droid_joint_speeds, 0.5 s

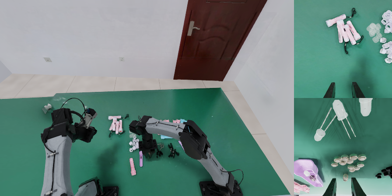R joints 57 135 109 -79 -18 49, 174 50 20, -38 -3 -92, 9 -100 -1, 23. L joints 21 62 61 -63 23 39, 251 336 194, 51 -22 -83, -39 -92 1, 26. Camera -93 70 807, 68 -3 -73, -5 -100 0

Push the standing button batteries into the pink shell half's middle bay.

[-0.09, -0.52, -0.55, 0.17, 0.23, -0.14, 0.74, -0.47, -0.15, -0.27, 0.11, -0.02, -0.03, 0.72]
